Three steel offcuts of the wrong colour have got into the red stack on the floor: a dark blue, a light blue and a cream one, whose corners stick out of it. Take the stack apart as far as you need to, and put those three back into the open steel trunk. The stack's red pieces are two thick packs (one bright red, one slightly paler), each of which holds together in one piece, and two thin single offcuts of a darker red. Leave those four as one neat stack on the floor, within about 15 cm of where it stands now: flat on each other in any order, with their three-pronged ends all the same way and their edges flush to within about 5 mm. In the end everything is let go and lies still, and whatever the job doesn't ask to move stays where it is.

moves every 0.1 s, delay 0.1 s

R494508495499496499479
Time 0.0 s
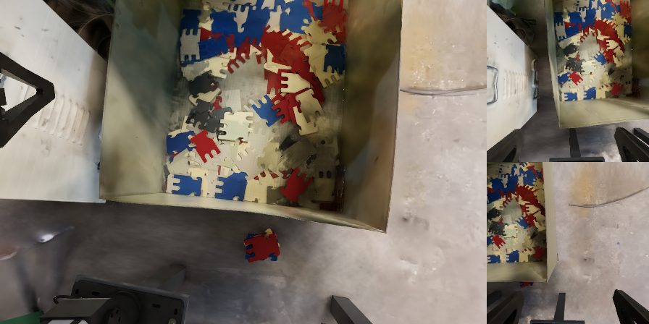C579 R569550263506588546599501485092 L441553285509590543599498483092

R487515491498492498479
R472525482497482495489
R459526478499473492500
R453526475499465490500
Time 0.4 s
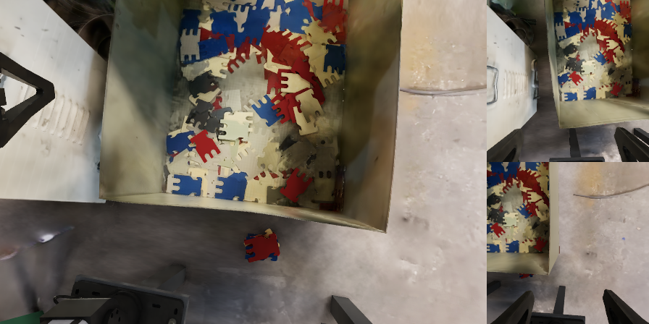C579 R564559259502591541600501494072 L441553285509590543599498483092

R455525477498461489500
R459525480497459488500
R461527482496458488500
R464527482496458488500
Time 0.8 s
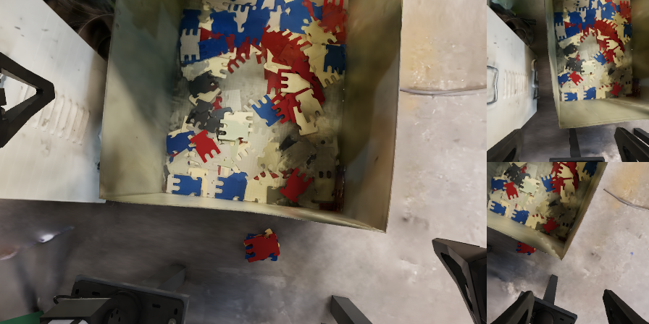C579 R545570250492594532592495539072 L441553285509590543599498483092

R465527482497458488500
R467527482497458488500
R468528482497458488500
R469529483496458489500
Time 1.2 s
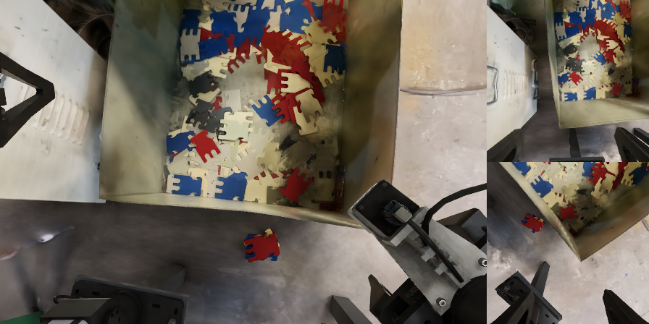C579 R532581243489597520564492576072 L441553285509590543599498483092

R469531483496459489500
R469536483495459489500
R469540483494459489500
R468547483494459489500
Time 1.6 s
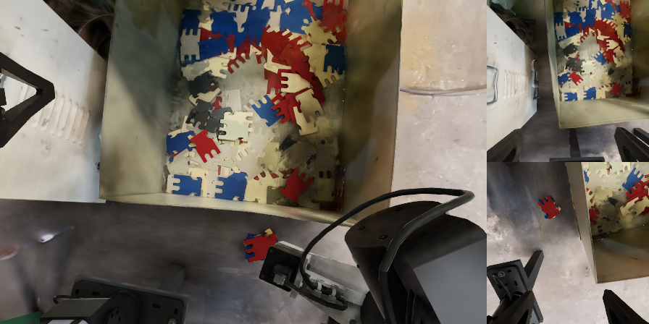C579 R522591237491599510530493595072 L441553285509590543599498483092

R467551484495458490500
R467560484497464492500
R467566486498470494500
R470571490501482497500
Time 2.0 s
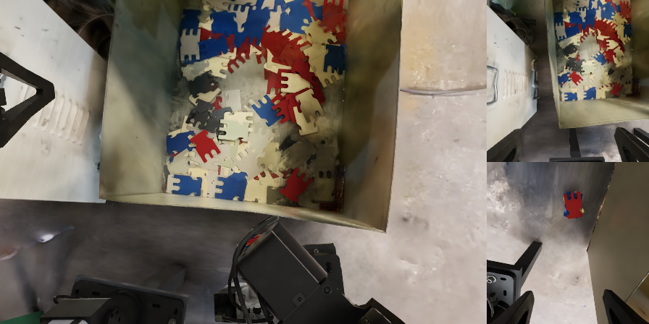C579 R511612228501600497485503599072 L441553285509590543599498483092

R471574494503491500500
R476576500505497503500
R477577505505500504500
R479575511506501505500
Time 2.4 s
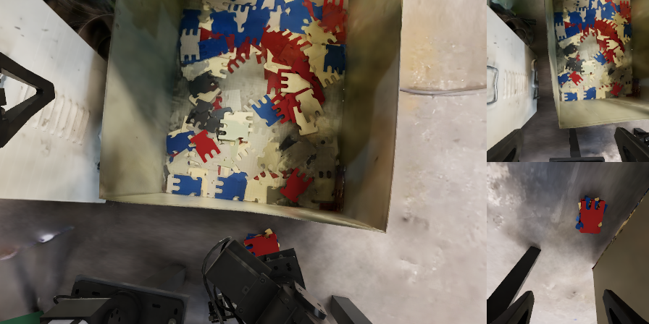C579 R507635223506600495476507597072 L441553285509590543599498483092

R478572516506501506500
R476563519507501506500
R474555521506501506500
R473544520506500506500
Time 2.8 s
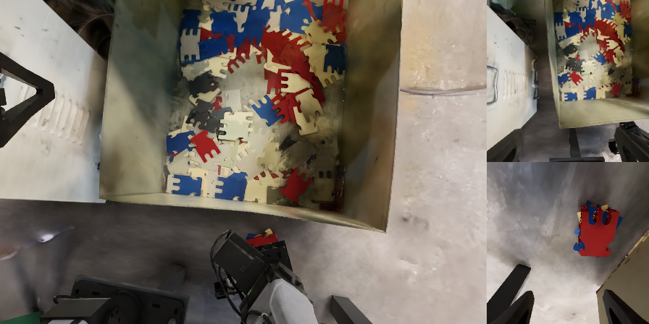C579 R505661224506600495477507597072 L441553285509590543599498483092

R471536519506500506500
R477527515505500505500
R485521508503500502500
R492512504
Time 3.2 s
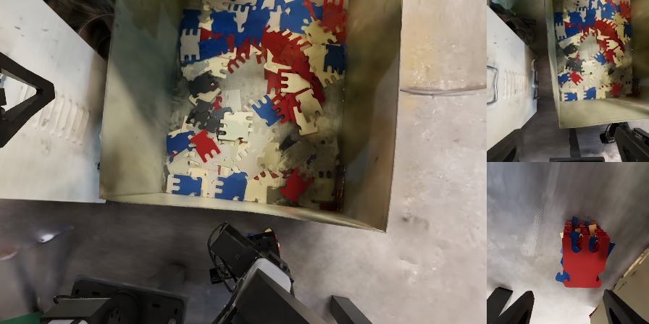C579 R499670229501600498477502597072 L441553285509590543599498483092

R495507502
R497503501
R499503499
R500503499
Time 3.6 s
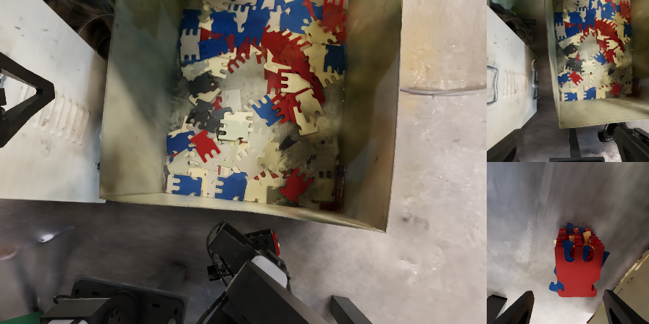C579 R497672230500600500477500597072 L441553285509590543599498483092

R501503498
R502502498
R503501498
R504501498
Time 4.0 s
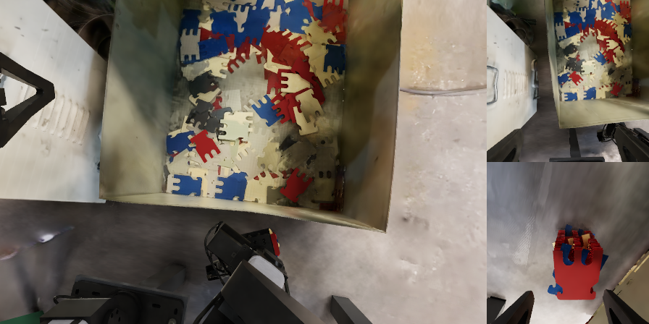C579 R496672230500600501477499597072 L441553285509590543599498483092

R504501498
R504500497
R503500497
R502500498
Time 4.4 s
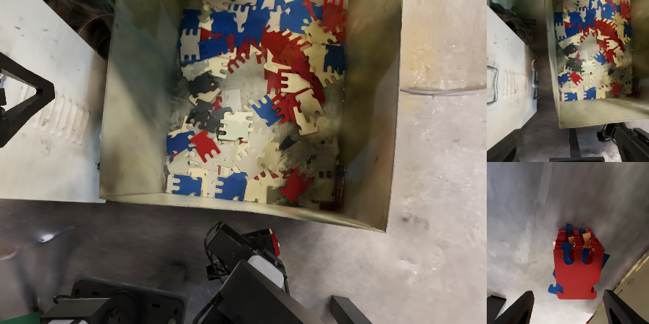C579 R497673230501600500477500597072 L441553285509590543599498483092

hold
hold
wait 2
R499504504
R498508507501499501500
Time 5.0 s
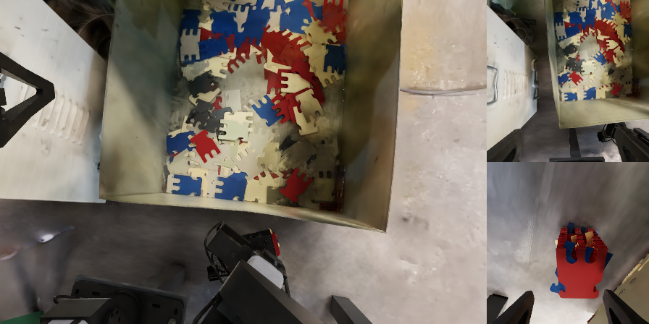C579 R497673230502600500477501597072 L441553285509590543599498483092

R497511510
R497511513502499502500
R495510513503499503500
R495509513503499504500
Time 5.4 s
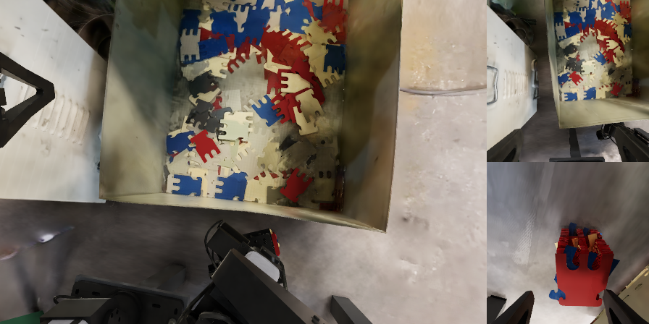C579 R497676230504600498477502597072 L441553285509590543599498483092

R495508511503499503500
R495507510503499503500
R494504510503499504500
R495503509503499504500
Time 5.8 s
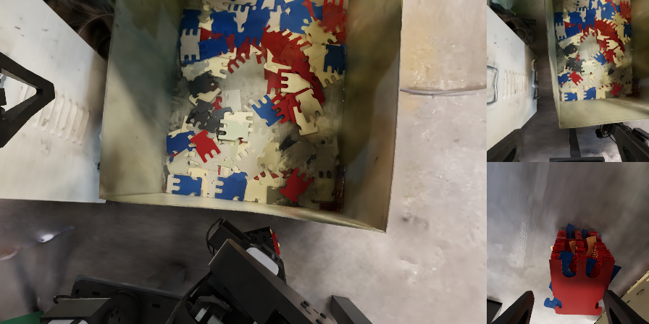C579 R497679230504600499476502597072 L441553285509590543599498483092

R495502509503499503500
R496502508503499503500
R496501508503499503500
R495501509503499503500
R495501508502499503500
R496501508502500503500
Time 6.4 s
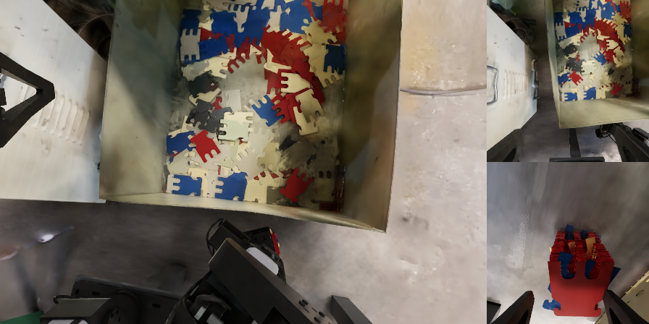C579 R497679231504600499476502597072 L441553285509590543599498483092

R495501508502500503500
R496501507502500503500
R498500504
hold
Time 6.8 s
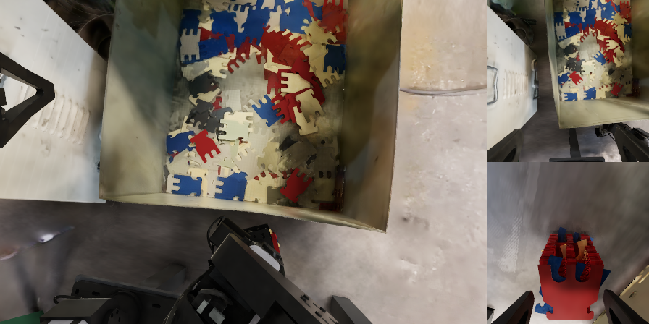C579 R496679233500600502476498597072 L441553285509590543599498483092

R502500498
R502500498
R502500498
R502500498
R502500498
R502500498
R502500498
R502500498
R502500498
R502500498
R502500498
R502500498
R502500498
R502500498
R502500498
R502500498
R502500498
hold
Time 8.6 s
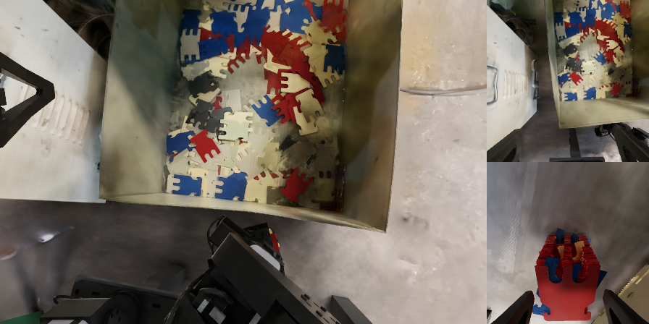C579 R496679233500600502475499597072 L441553285509590543599498483092

hold
hold
hold
hold
R500500500500500500477
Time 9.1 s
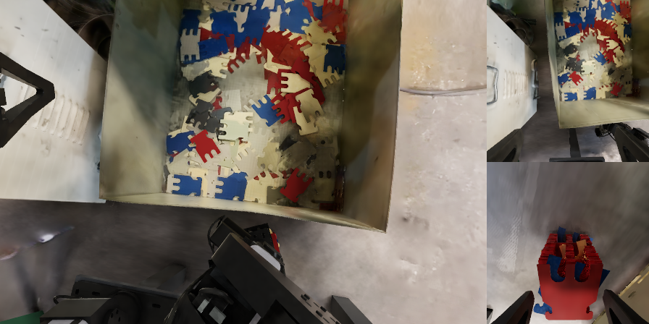C579 R496679233501600501475499597072 L441553285509590543599498483092

R500500500500500500477
R500500500500500500488
hold
hold
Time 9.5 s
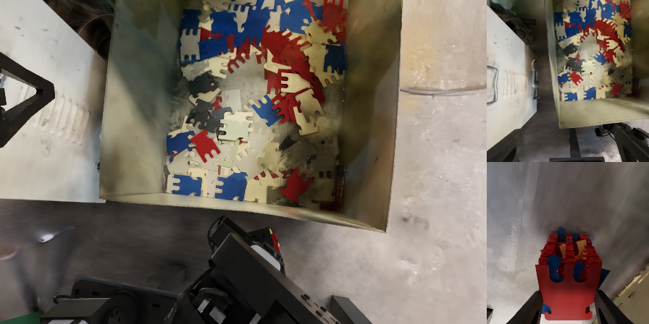C579 R496679233501600501475499597053 L441553285509590543599498483092

hold
R499500500500500500506
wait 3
R499490498
R499480495
R499475477500489500500
R495473463501478502500
R492481453502465502500
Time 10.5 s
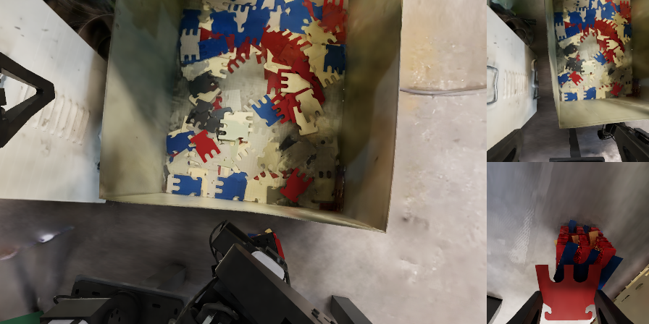C579 R499675226503600500469501595053 L441553285509590543599498483092

R493489451502457502500
R489495457502454504500
R484496462502453507500
R481511470502452508500
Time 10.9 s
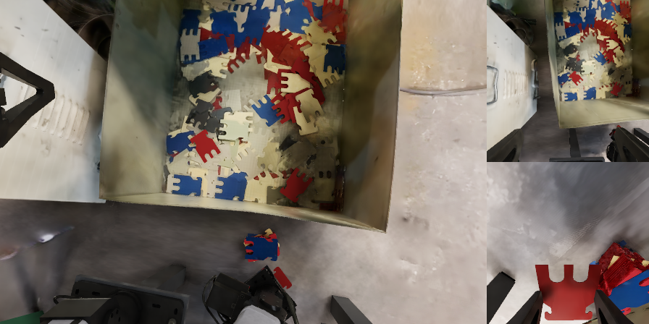C579 R502673208508600499430506571053 L441553285509590543599498483092

R481525474502451508500
R484541485501460507500
R484549494501467506500
R476544502501479509500
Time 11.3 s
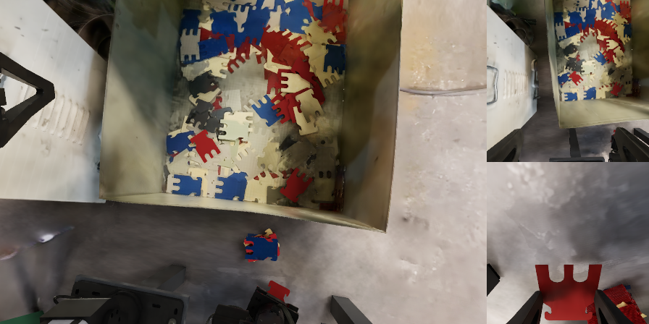C579 R504684200510600500408509537053 L441553285509590543599498483092

R472538504501487510500
R475528504502493510500
R479522503502495508500
R485512502501496507500
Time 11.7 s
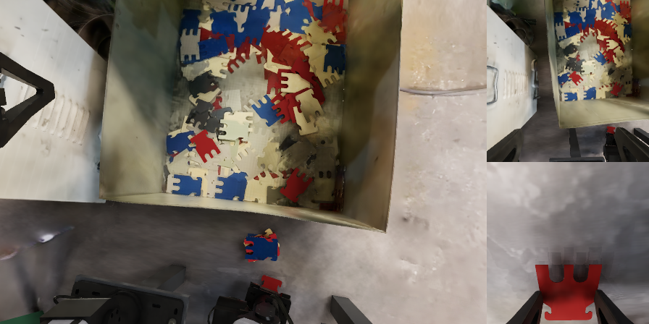C579 R500695201505600501405504530053 L441553285509590543599498483092

R486506501501497506500
R487502501501497505500
R488502501501498504500
R489502501501498504500
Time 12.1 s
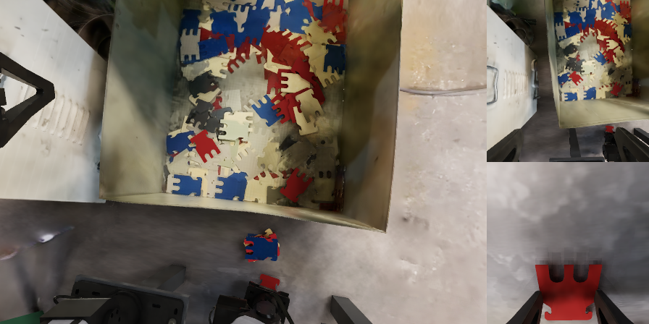C579 R499696201503600501404503529053 L441553285509590543599498483092

R489502501501498504500
R492502501501498503500
R495501500
R497501500
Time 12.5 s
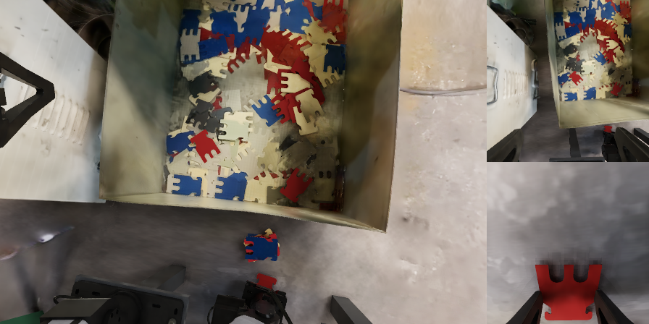C579 R497697201500600502404500528053 L441553285509590543599498483092

hold
hold
hold
hold
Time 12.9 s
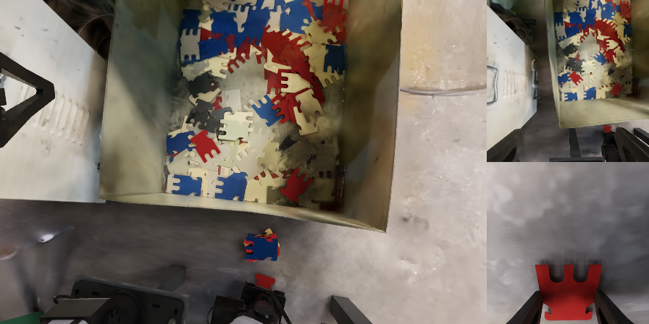C579 R496697201500600502404499527053 L441553285509590543599498483092

R501500500500500500519
R501500500500500500519
R501500500500500500511
hold
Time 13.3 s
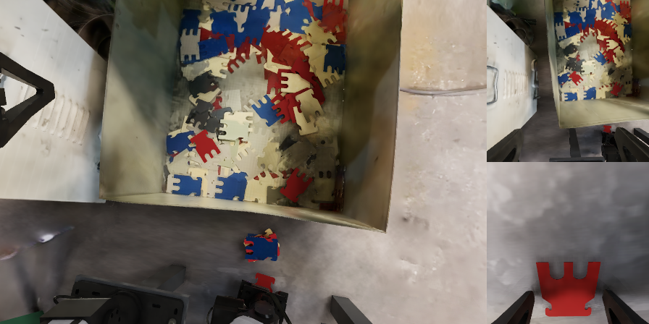C579 R496697201499600502404499527071 L441553285509590543599498483092

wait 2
R498496500
R494493500500500502500
R496478500
R497463500
R497447505500510502500
R495440510500519502500
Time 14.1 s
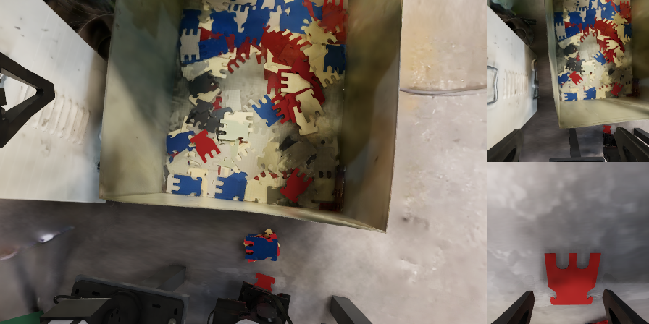C579 R496689201498600502404497527071 L441553285509590543599498483092

R499449517499534500500
R506461522498546497500
R512475526497554496500
R514482526496557495500
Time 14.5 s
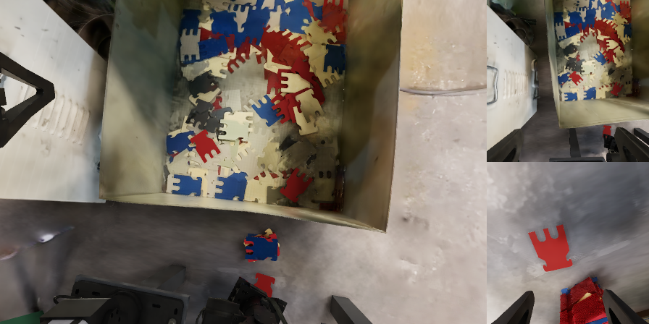C579 R493677207494600503416493553071 L441553285509590543599498483092

R511486527497558497500
R507488528497558498500
R501490532498558499500
R495491538499559501500
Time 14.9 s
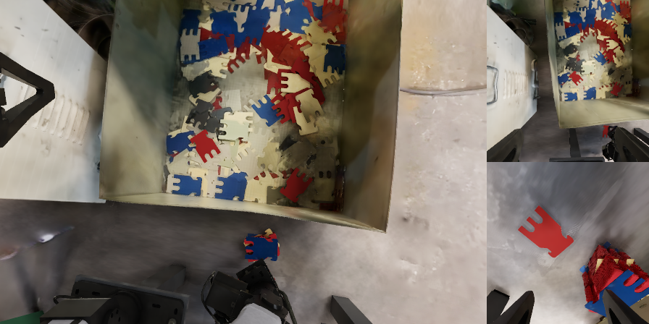C579 R498675216502600501462499592071 L441553285509590543599498483092

R492493543500547501500
R495495543499535501500
R498500533499521500500
R501505522498512499500
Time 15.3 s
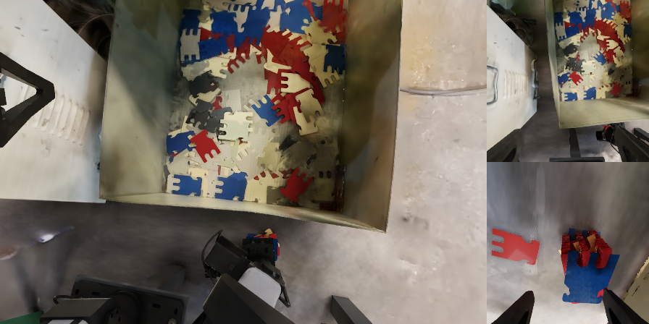C579 R495674230499600503501497600071 L441553285509590543599498483092

R505506508497506498500
R506503501497504497500
R504499501498503499500
R502499502498504499500
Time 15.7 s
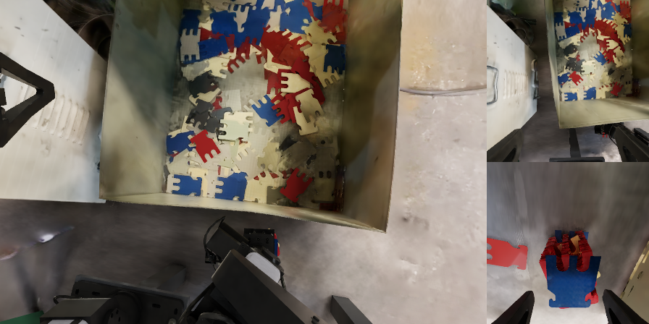C579 R495676232500600502503498600071 L441553285509590543599498483092

R502499502499503499500
R502498502499504499500
R501499502499503500500
R501499502
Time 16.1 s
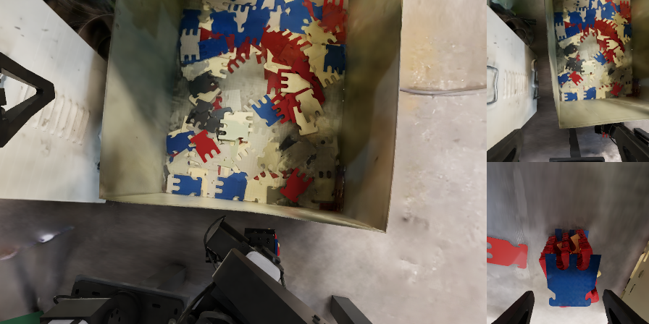C579 R496676232501600501504499600071 L441553285509590543599498483092

R499499501
R498499501
R498499500
R498499500
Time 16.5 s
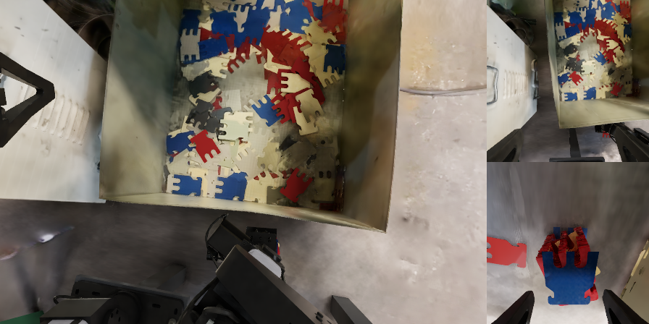C579 R496676232501600501506499600071 L441553285509590543599498483092

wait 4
R499505501
R499511501499501500500
R499513501
R499514500
R499510500
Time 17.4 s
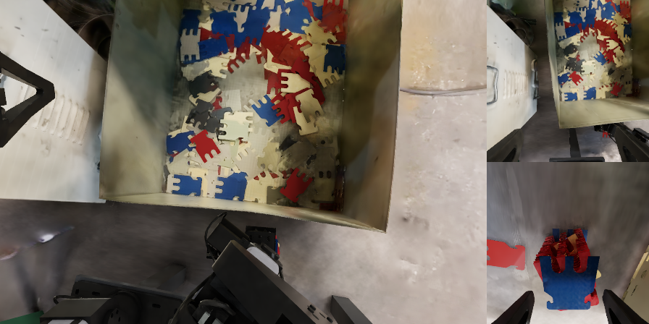C579 R497678232503600500506500600071 L441553285509590543599498483092

R498507501
R496505502
R496505502
R497505502
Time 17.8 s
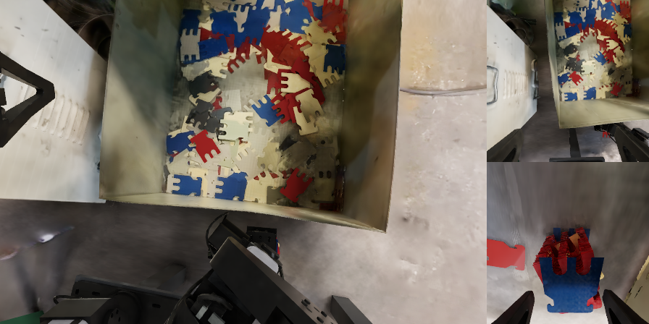C579 R497678232503600500507500600071 L441553285509590543599498483092

R497505502
R498504501
R498502501
hold
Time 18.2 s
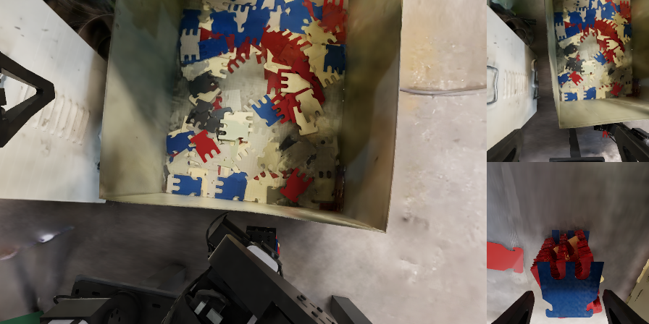C579 R496680232502600501507499600071 L441553285509590543599498483092

hold
hold
hold
hold
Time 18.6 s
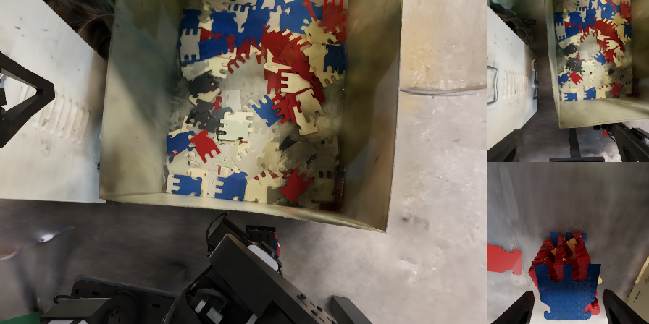C579 R496680233501600501507499600071 L441553285509590543599498483092

hold
R500500499500500500477
R500500499500500500477
R501500499500500500488
hold
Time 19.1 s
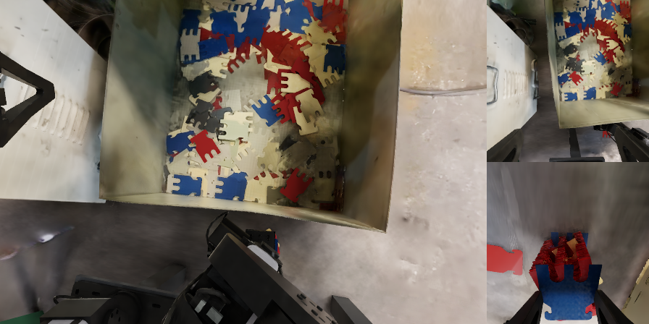C579 R496680233501600501507499600053 L441553285509590543599498483092

hold
hold
R501500499500500500506
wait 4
R504489498
R507478497
R515457493
R519438492
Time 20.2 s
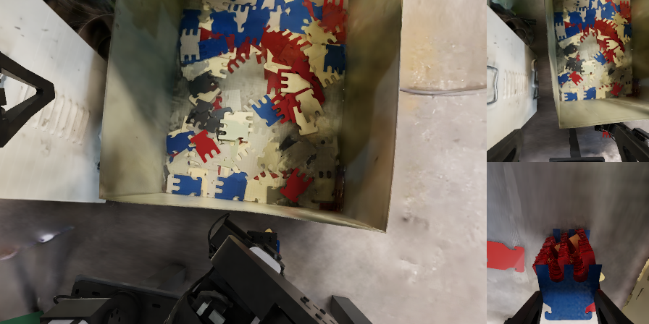C579 R498678231502600500507500600053 L441553285509590543599498483092

R521424489
R521419486
R521417482498498497500
R522416479496498494500
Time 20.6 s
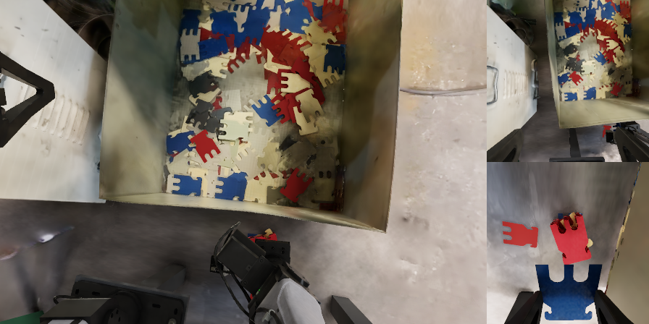C579 R501651230494600506509495599053 L441553285509590543599498483092

R519416481494498492500
R515415486494499491500
R507414498494499492500
R506415506494500492500
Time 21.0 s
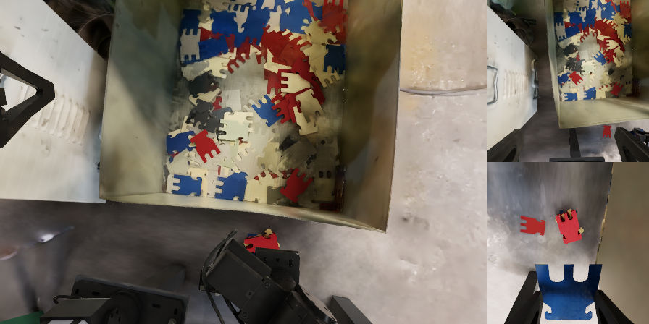C579 R500625231494600506509495599053 L441553285509590543599498483092

R508422521494500492500
R510429533495500492500
R515449548494499492500
R517467556494497492500
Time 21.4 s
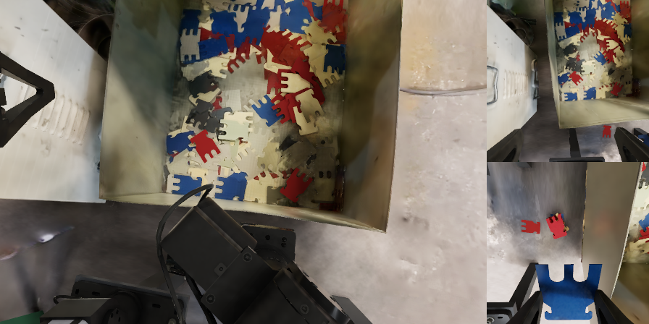C579 R497602245496600505514495599053 L441553285509590543599498483092

R521492561494497493500
R521507563496495495500
R519527558497495497500
R517539556498495498500
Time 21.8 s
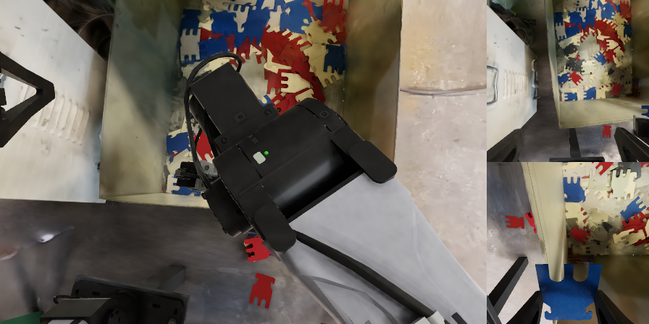C579 R504605267502600499518501598053 L441553285509590543599498483092

R511551552501495500500
R507557551504495502500
R503563545505496502500
R502567540506497502500
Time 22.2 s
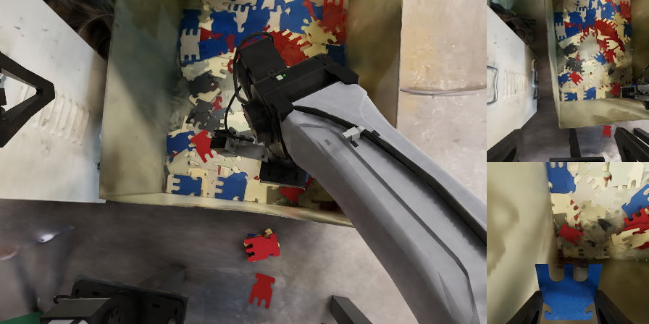C579 R509626280503600495518505598053 L441553285509590543599498483092

R501574531505497502500
R501577525505498502500
R500576518504497502500
R499574515504497502500
